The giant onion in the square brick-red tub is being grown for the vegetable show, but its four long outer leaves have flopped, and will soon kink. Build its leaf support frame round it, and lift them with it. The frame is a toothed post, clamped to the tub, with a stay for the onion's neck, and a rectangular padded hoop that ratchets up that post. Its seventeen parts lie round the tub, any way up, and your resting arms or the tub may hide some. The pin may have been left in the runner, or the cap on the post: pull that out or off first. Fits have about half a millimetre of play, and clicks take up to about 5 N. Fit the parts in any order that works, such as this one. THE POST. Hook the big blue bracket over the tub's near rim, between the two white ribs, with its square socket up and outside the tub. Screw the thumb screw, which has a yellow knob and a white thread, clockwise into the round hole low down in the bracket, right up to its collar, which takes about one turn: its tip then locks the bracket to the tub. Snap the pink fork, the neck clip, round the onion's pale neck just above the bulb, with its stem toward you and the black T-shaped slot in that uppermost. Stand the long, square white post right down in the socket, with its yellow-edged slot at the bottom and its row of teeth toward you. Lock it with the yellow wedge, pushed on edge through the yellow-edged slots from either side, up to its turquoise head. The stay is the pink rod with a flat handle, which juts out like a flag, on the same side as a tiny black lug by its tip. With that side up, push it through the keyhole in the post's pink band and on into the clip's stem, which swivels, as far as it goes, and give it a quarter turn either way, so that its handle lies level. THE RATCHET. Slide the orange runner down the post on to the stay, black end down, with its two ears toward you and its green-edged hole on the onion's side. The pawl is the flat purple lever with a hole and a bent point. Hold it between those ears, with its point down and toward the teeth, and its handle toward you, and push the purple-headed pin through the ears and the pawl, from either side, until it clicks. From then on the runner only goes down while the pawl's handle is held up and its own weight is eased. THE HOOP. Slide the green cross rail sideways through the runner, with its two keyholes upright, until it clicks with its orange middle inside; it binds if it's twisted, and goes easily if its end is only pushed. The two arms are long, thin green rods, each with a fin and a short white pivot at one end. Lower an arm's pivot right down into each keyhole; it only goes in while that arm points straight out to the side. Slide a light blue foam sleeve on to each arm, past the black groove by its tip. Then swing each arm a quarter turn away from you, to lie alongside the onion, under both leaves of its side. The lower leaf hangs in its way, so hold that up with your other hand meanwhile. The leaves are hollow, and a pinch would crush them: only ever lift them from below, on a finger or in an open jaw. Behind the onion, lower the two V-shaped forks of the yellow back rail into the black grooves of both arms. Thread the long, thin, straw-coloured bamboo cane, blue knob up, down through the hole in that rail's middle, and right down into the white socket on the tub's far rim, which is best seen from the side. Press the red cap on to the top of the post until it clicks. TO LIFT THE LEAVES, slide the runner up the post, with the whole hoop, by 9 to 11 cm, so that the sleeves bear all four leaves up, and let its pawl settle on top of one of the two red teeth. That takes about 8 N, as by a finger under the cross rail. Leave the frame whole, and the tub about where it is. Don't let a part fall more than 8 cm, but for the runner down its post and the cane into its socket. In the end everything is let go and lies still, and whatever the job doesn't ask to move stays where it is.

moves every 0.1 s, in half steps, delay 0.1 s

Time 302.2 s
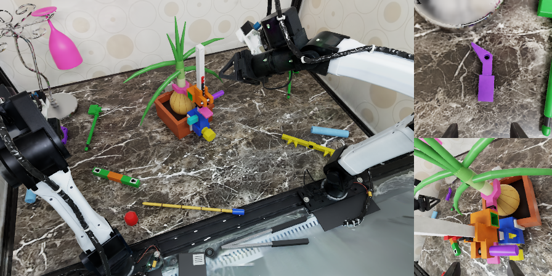C551 R513617401422555529562566542044 L381664387490586549598501518047

R503528484451482532500 L502504505
R503526484451482532500 L506506502
R503524484451482532500 L507508498
R503524486451480532500 L505506498
R502528488450480529500 L503504499
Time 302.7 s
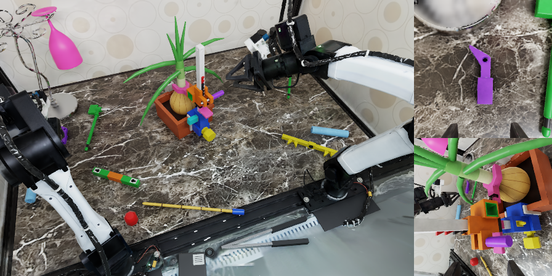C551 R517621401412545514547584526044 L381664388492587549599500515047

R502530488450482527500
R504528489452482528500
R506524489455482527500
R507522492457484527500
R505520491459484526500
